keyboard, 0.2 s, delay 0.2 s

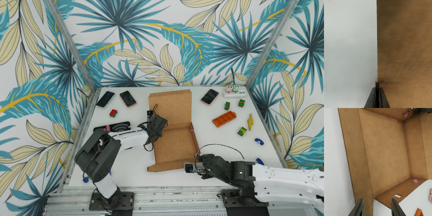R 153 766 281, -46 69 56, 4 -61 79, 36. L -71 792 474, -9 76 64, 99 0 14, 5. Camera 859, -1 78 62, 100 2 0

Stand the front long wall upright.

R> d1 f4 s1 x1 L> x5
